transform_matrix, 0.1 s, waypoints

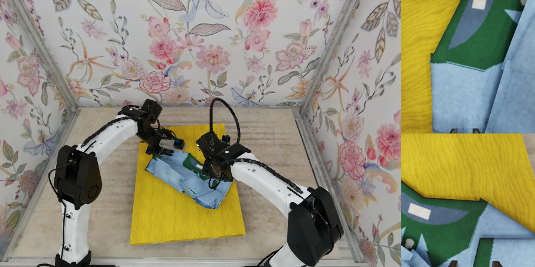R 309 -121 136, 42 4 -91, -20 -97 -13, 25. L 405 53 113, 3 -49 -87, -94 29 -20, 11. Camera -133 -64 877, 64 0 -77, 0 -100 0
right matrix: 0.888 -0.196 0.417 0.309 -0.232 -0.972 0.039 -0.121 0.398 -0.132 -0.908 0.136; gripper: 0.025
left matrix: -0.350 -0.936 0.034 0.405 -0.824 0.290 -0.486 0.053 0.445 -0.199 -0.873 0.113; gripper: 0.011

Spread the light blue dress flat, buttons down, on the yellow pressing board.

right matrix: 0.889 0.127 0.441 0.311 0.092 -0.991 0.100 -0.129 0.449 -0.048 -0.892 0.144
left matrix: -0.363 -0.929 0.069 0.415 -0.812 0.278 -0.513 0.057 0.457 -0.242 -0.856 0.141; gripper: 0.016
